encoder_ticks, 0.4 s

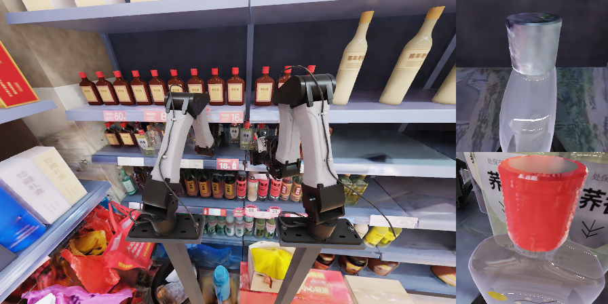R joints 18 119 20 83 -1 -2, 376 -79 22, 90 32 -29, 33 -94 0, 60. L joints -14 134 58 67 -10 -2, 546 112 33, 98 -7 -17, -7 -100 -1, 27. Camera -257 6 420, 84 6 -53, 5 -100 -3
2258,3405,2274,2996,2033,2031,60,1894,3573,2703,2812,1935,2026,27

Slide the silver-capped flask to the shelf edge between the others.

2258,3405,2274,2996,2033,2031,51,1876,3505,2604,2914,1878,2019,16
